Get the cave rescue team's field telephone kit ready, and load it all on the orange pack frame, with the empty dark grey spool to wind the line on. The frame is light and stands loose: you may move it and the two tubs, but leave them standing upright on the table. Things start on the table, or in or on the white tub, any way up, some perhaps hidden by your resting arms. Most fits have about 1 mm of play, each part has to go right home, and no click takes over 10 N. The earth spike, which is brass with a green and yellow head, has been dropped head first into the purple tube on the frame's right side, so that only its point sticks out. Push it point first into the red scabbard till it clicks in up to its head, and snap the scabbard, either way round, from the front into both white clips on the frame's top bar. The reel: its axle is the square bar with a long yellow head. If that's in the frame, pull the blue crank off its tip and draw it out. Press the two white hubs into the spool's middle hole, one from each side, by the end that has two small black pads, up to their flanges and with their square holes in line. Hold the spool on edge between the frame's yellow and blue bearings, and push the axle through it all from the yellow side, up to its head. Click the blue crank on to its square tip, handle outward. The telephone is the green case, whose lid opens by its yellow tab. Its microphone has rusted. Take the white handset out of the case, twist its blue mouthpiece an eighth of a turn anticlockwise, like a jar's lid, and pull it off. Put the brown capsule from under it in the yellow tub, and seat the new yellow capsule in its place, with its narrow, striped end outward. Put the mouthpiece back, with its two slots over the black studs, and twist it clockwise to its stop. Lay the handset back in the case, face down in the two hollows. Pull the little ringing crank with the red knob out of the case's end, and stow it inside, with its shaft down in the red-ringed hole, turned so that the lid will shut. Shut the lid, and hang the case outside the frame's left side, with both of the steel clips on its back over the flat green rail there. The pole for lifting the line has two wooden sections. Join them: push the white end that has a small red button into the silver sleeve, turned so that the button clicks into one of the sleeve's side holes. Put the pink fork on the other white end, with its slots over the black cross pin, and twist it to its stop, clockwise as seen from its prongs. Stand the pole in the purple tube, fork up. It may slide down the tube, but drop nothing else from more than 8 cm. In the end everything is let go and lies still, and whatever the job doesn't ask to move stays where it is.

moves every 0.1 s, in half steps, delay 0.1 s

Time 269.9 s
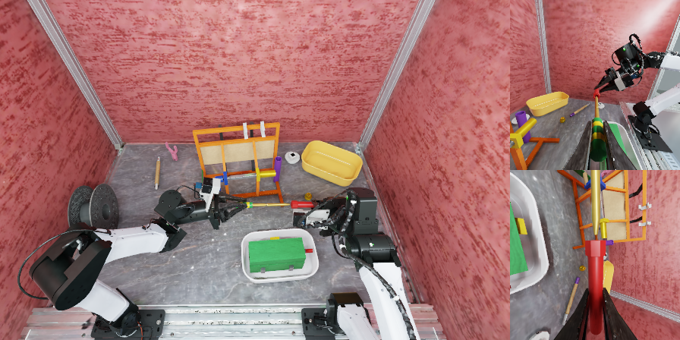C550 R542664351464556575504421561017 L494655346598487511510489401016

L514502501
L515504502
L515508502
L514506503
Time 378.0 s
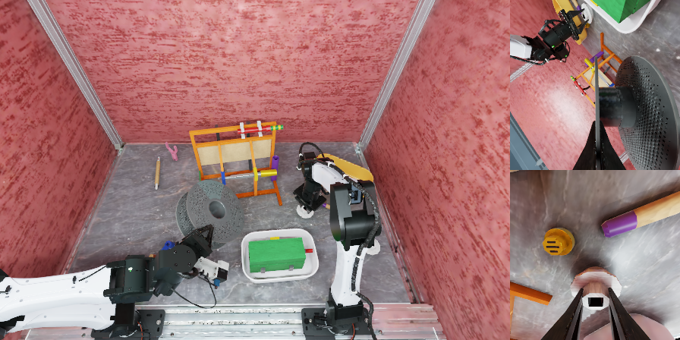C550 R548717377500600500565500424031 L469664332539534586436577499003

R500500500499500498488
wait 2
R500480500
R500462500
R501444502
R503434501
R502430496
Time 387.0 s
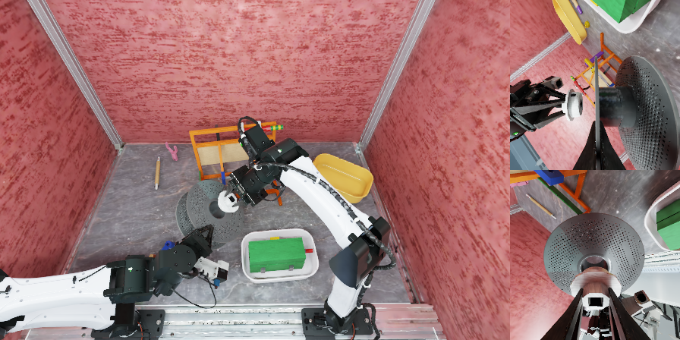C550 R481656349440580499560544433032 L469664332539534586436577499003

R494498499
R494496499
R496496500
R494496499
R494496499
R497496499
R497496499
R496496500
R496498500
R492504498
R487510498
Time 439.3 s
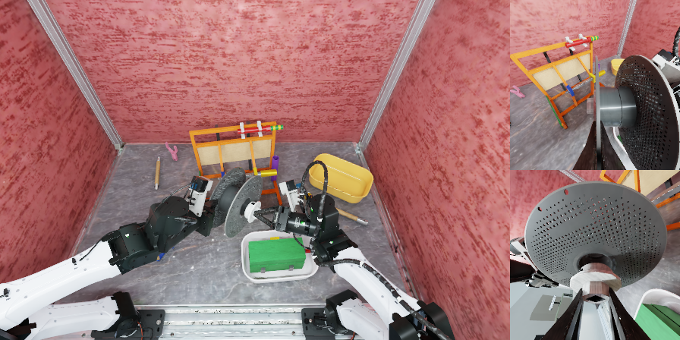C550 R500664343406515531526589537032 L473654348549540577585497447003

hold
R495500503
R491500508
R486500511
R482498513
R482492513
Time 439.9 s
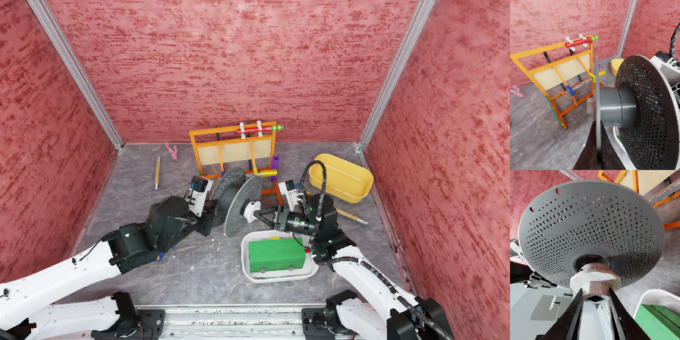C550 R499666344406516531527589536032 L473654348549540577585497447003

R481486511
R483482515
R483480515
R485478514
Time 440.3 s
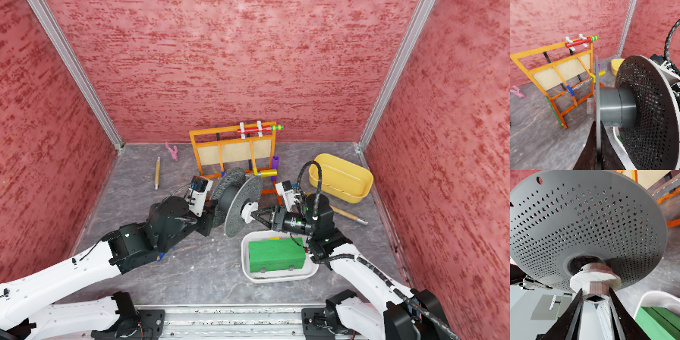C550 R497668344406517530527589535032 L473654348549540577585497447003

R488474512506502501490
R490472511507502503490
R490472511507502503490
R490474511
R490474511
R492474510
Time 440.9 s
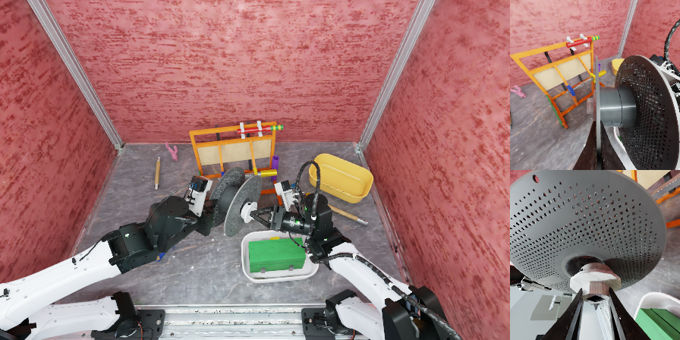C550 R497668345406517530528589535032 L472654348549540577585497448003

R491474508
R491474508
R492474510
R491474508
R491474508
R491474508
R491474508
R496474505
R503476501
R506482499 L501504497
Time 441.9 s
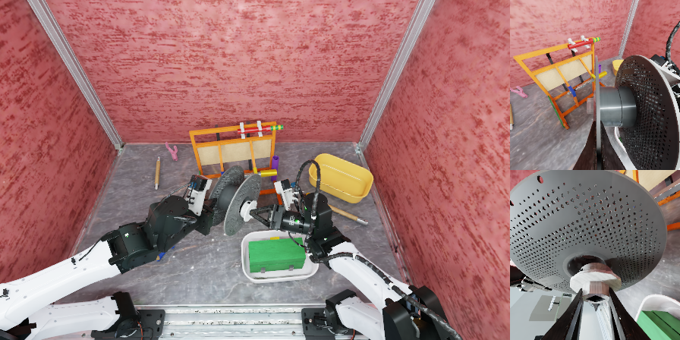C550 R497667345406516531527589536032 L472653348548540578586497449003

R511486495 L501506497
R515488491 L501506497
R515494491 L499506498
R512500493 L500506500
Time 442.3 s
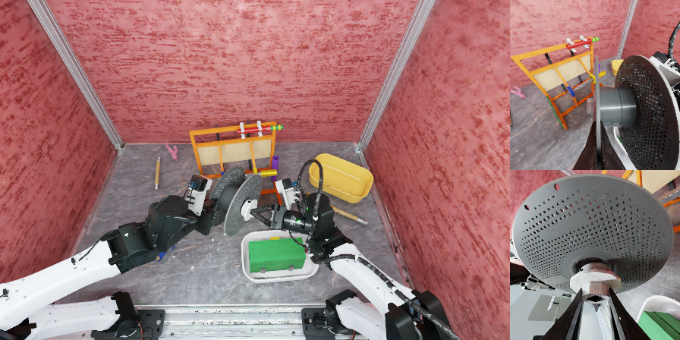C550 R497664345406514532526588539032 L473653348549540577585497447003

R507506493494498499490 L497506502
R506510494493498497490 L497504502
R506510494493498497490 L497504502
R507508496 L497504499
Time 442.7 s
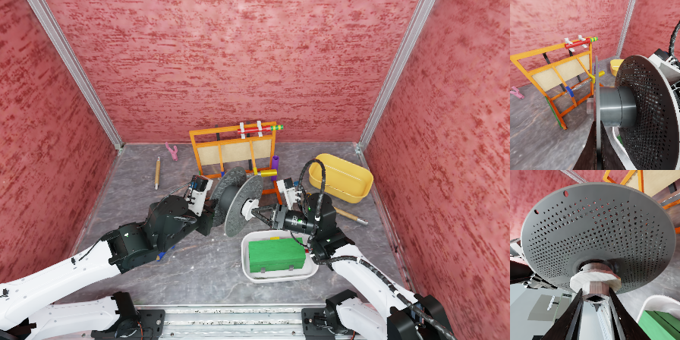C550 R498664344406514531526588539032 L473654348550540577584496447003

R507506496 L496504500
R505504497 L497504502
R505504497 L495504503
R505504497 L497504502
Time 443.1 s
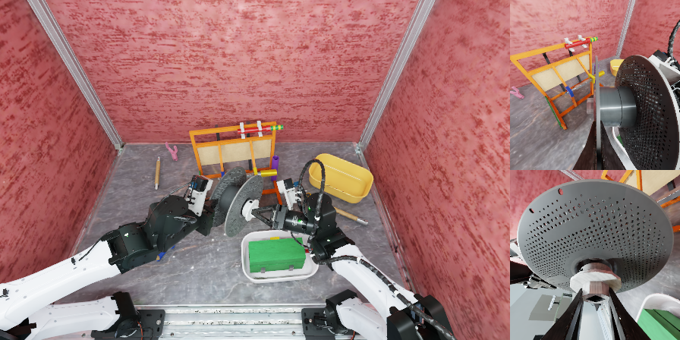C550 R498664344406514531526589538032 L473654348550540577584496447003

R505504497 L497504502
R505504497 L497504502
R505504497 L495504503
R503502498 L495504503
R502500496 L497504502
L496504500
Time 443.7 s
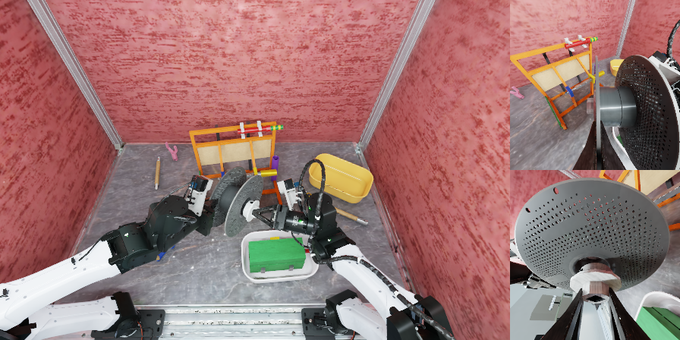C550 R499665344406515531527589537032 L473654348550540577584496447003

L497504502
L497504502
L497504502
R498494501 L497504502
R495490503502502499490 L497504502
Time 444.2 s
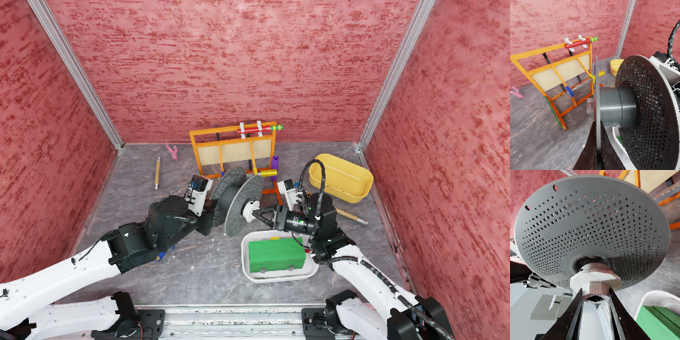C550 R499665344406516530527589537032 L473654348550540577584496447003

R495490503 L496504500
R497492502 L497504502
R498496504 L497504502
R498498504 L497504502
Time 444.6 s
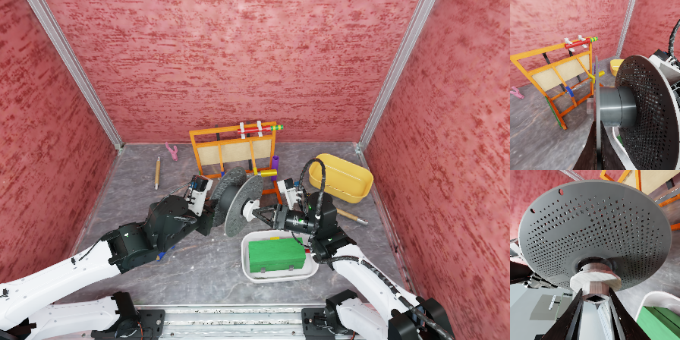C550 R499664344406516531527589537032 L473654348550540577584496447003

R498498504 L497504502
R498498504 L497504502
R498498504 L497504502
R498498504 L497504502
R498498504 L495504503
R498498504 L497504502
L498504501
L497504499
L498504501
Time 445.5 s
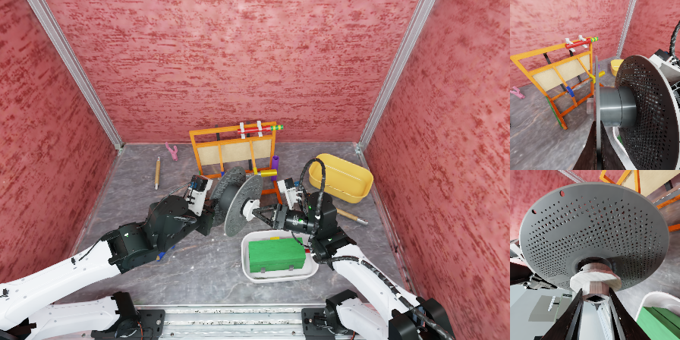C550 R499664344406516531527589537032 L473654348550540577585497447003

L498504501
R494498501 L498504501
R489500505503498501490 L498504501
R488500507 L498504501
R487502510 L498504501
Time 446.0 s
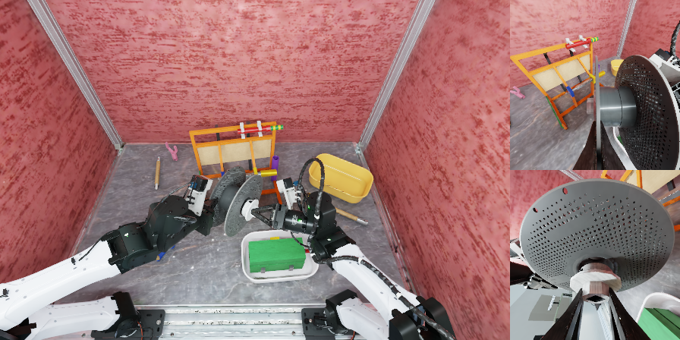C550 R498664344406516531527589537032 L473654348550540577585497447003

R488498512 L497504499
R488494512 L497504499
R491494508 L501506497
R494494506 L504506495
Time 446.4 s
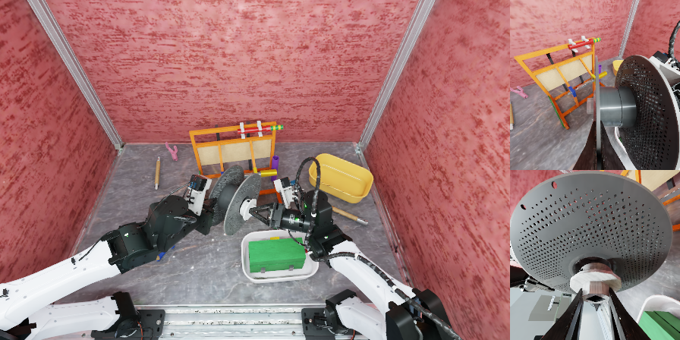C550 R496665346406517531528589537032 L472653348548540579586498449003

R495494503 L506506494
R498494504 L506506494
R498494504 L506506494
R498494504 L506506494
R498494504 L506506494
R498494504 L506506494
R497494502 L507506493
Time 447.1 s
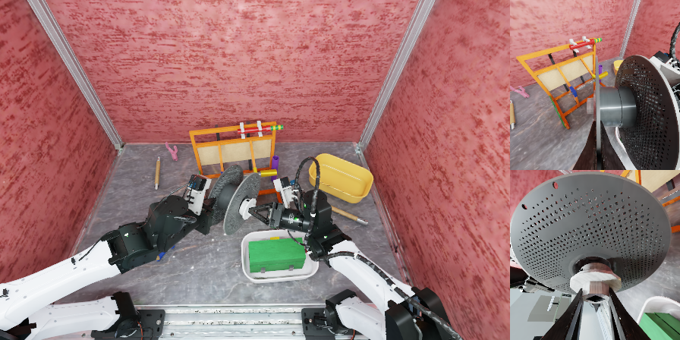C550 R496665346406517531528588537032 L471653349547539579586498450003

R497494502 L507506493
R498494501 L506506494
R498494501 L504506495
R498494501 L506506494
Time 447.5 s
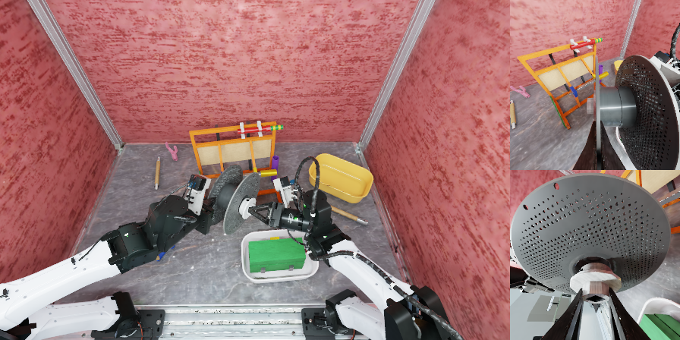C550 R496665346406516531528588538032 L471653349547539579587498450003

R498494501 L506506494
R498494501 L506506494
R498494501 L506506494
R499494498 L506506494
R499496498 L506506494
R499496498 L506506494
L503502498
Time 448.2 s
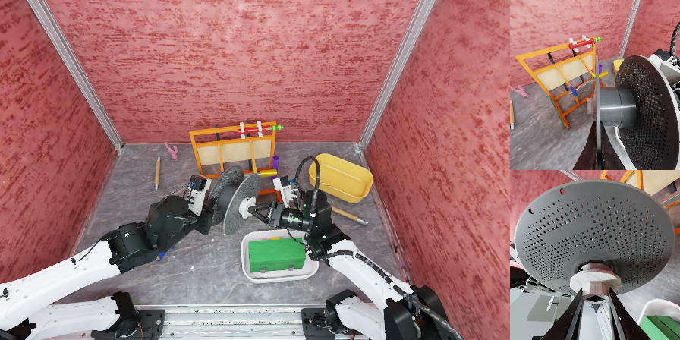C550 R496664346406516531528588539032 L472654348548540578586497449003

hold
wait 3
R495500503
R490500506
R485502509
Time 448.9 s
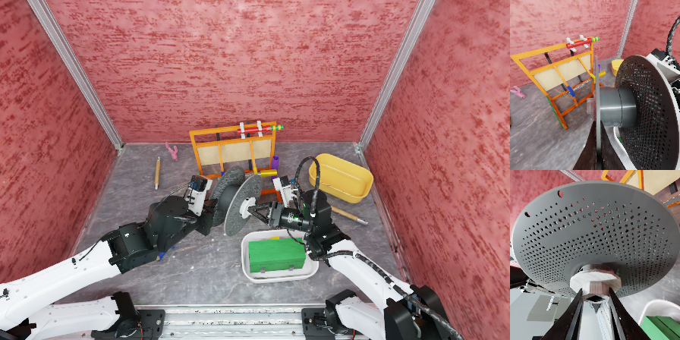C550 R495664346406515531527588538032 L472654348549540578585497448003

R480502510
R487498506 L507498493500504500498
R494496501 L516496488499508498498
R496494500 L523494484499512494498
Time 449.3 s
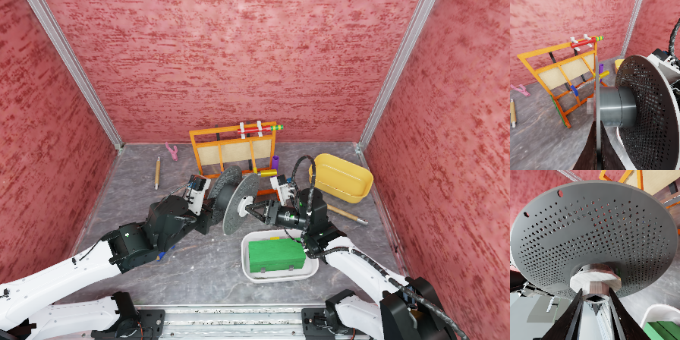C550 R494665348407516532528588537032 L471654349546540579587498450003

R496494500 L528494481499516494498
R496494500 L533494477498518492498
R497494502 L536492475496520490498
R496494500 L536492475498520492498
R496496500 L536494475496520493498
R497496499 L536494475496520493498
R497496499 L536494475496520493498
R497496499 L536494475496520493498
R497496499 L536494475496520493498
R497496499 L536494475496520493498
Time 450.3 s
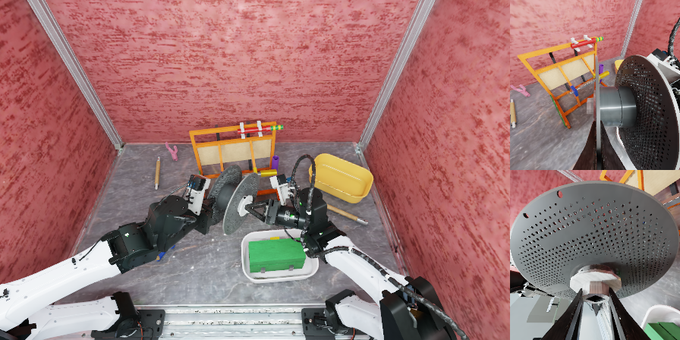C550 R493664348407516532528588538032 L471654349547540579587498450003

R497496499 L533494477496518493498
L526496484497514495498
L524496485497514495498
L524496485497514495498
L524496485497514495498
L524496485497514495498
L524496485497514495498
L524496485497514495498
L524496485497514495498
L524496485497514495498
L524496485497514495498
R499498503503500501540 L519496489498510497498
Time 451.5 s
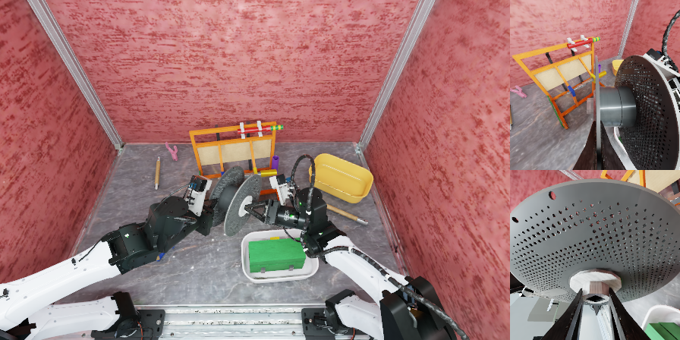C550 R493664348406516531527588538032 L472654348549540578586497448003

R499498503503500501540 L512498493498506497498
R499498503503500501529 L503500498499502498498
R501500502500500500505 L498500501500498500498
hold
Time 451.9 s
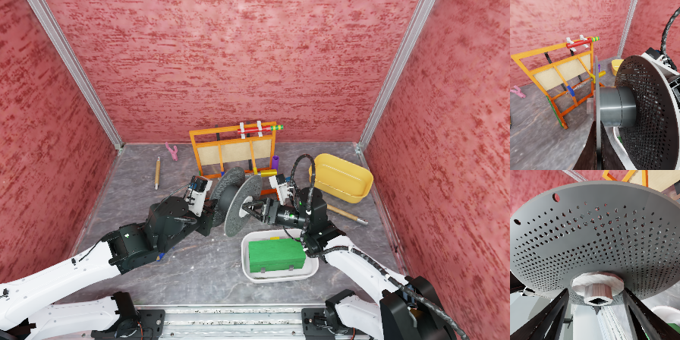C550 R493663348406515530527588539072 L472654348549540578585497448003

R501504502
R513496499
R527488495
R548478490
R561468484 L497500502
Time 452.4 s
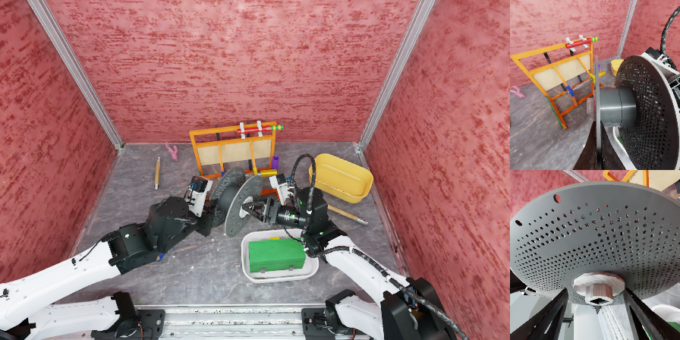C550 R494662347406515530526589538073 L473654347550540577585496447003

R566468504485510502500 L491502508
R562480521465514505500 L483502515502490503498
R564500562432528511500 L475500520503486505498
R569510594405538518500 L474500523505484504498
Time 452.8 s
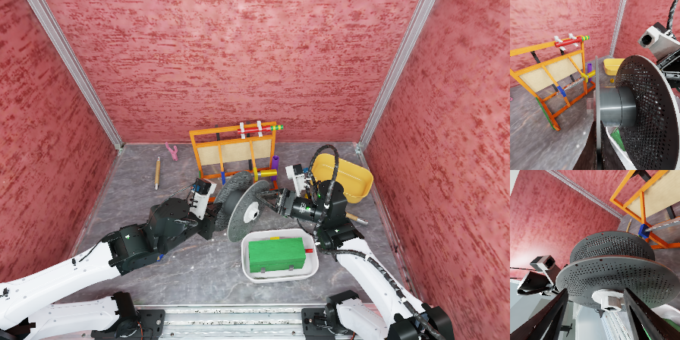C550 R503651351408510537525589538073 L476654345556540573581493441003

R562532624389542521500 L472500524505484504498
R555554635382542521500 L471500525506482506498
R539590633383536513500 L471500525506482506498
R532614628387532506500 L471500525506482506498
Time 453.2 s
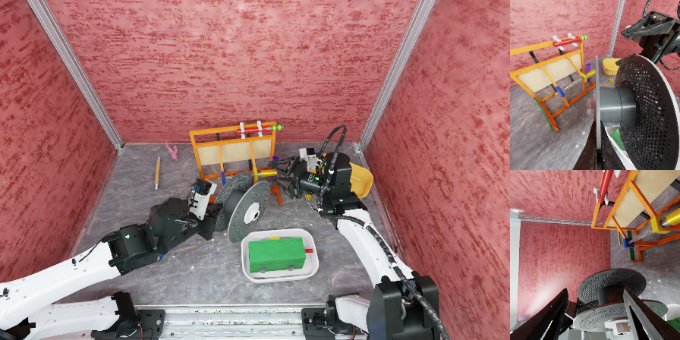C550 R511649372414519547518598493073 L476654344557540572580493441003

R526636611394526499472 L471500525506482506498
R522646594402522497472 L471500525506482506498
R522638562415518496485 L471500525506482506498
R524624539428516493500 L471500525506482506498
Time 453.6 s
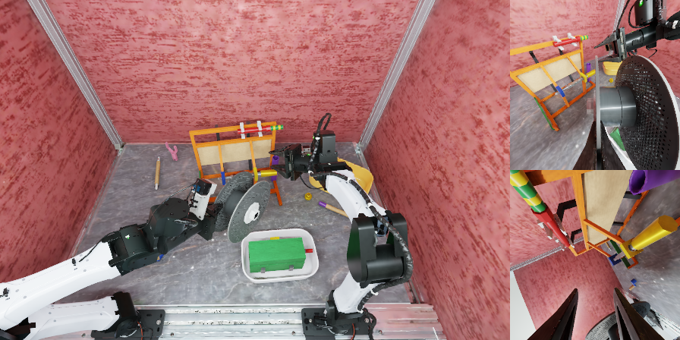C550 R512663395418538544514586451046 L476654344557540572580493441003

R524588509447512495500 L472500524506482506498
R523558491463510497500 L475500520505484504498
R522540479473508498500 L480500517503488505498
R523534481477506497500 L483500515502490503498
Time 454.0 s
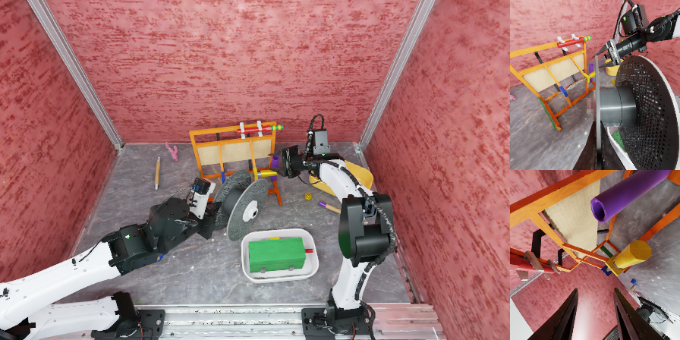C550 R512672400420546539513576436046 L475654345554540574582494443003

R522532482479506496500 L482500513502490503498
R522532482482504497500 L484502512502490503498
R521530485482504497500 L484502512502490503498
R521530485482504497500 L484502512502492503498
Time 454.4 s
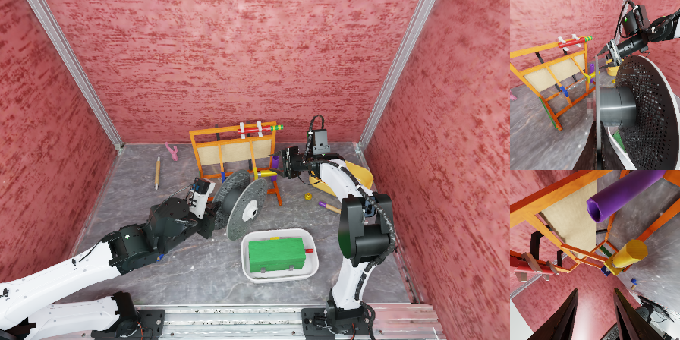C550 R512673400421547539512574434046 L475654346554540574582495444003

R521530485482504497500 L486502511502492503498
R521532485482504497500 L486502511502492503498
R520532483482504497500 L486502511502492503498
R521532485482504497500 L486502511502492503498
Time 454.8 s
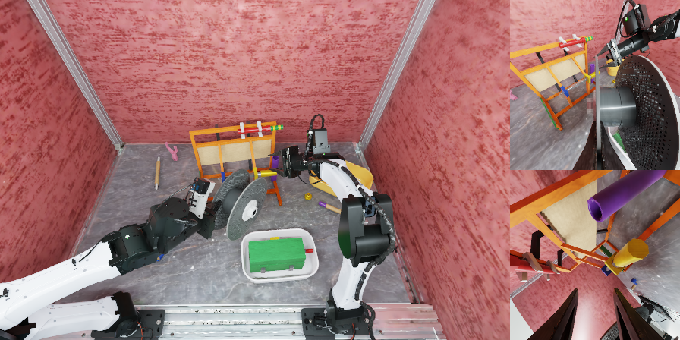C550 R512673399421547538512574434046 L475654346553540575582495444003

R518530484485504498500 L486502511502492503498
R514528484486502497500 L487502510502492503498
R512528485487502498500 L490502506501494502498
R512528485487502498500 L495502503
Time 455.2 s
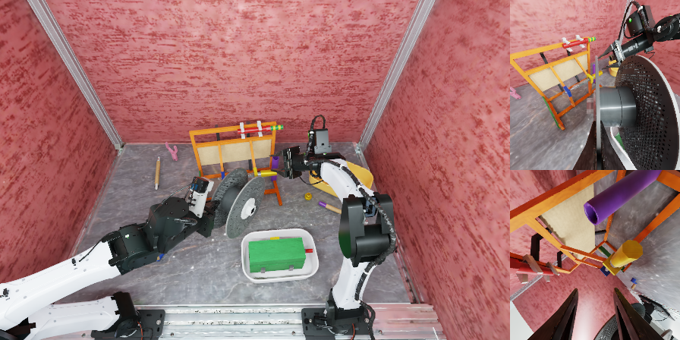C550 R513673399421548538512573433046 L474654347551539576584496446003

R512528485487502498500 L497502502
R512528485487502498500
R512528485487502498500
R512526485487502498500
R508526486489502497500
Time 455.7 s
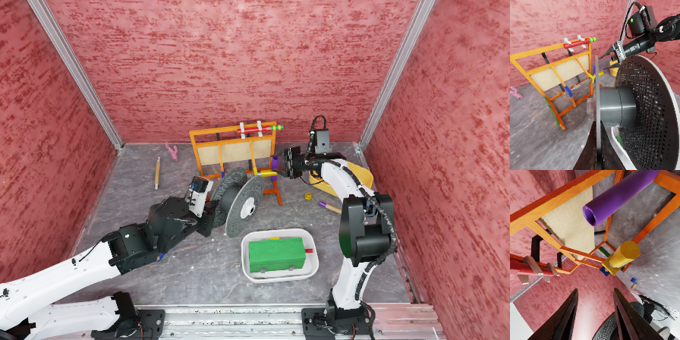C550 R514674399421549538512572432046 L473654347551539577584496446003

R503520489492500498500
R501516490494500499500
R501514490
R500514493
